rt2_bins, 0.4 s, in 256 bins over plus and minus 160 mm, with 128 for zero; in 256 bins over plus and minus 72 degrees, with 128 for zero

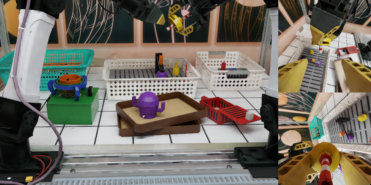R 420 -117 259, 36 74 -57, -19 -54 -82, 61. L 396 -48 271, 14 -83 -54, -98 -21 7, 77. Camera -572 51 403, 93 -4 -37, -4 -100 0

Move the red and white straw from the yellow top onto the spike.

0 129 128 128 128 128 128 121 133 125 128 125 125 125 41
